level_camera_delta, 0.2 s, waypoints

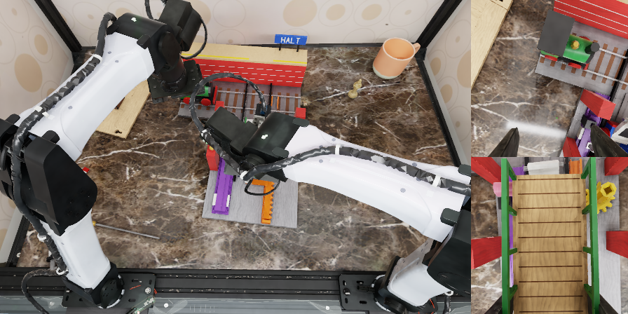R 22 572 261, -1 93 37, 98 8 -16, 66. L -145 529 427, -6 94 34, 98 -1 21, 68. Camera 702, -2 90 44, 100 3 0

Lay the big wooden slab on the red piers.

R505510565506497508460 L460520530506470508501
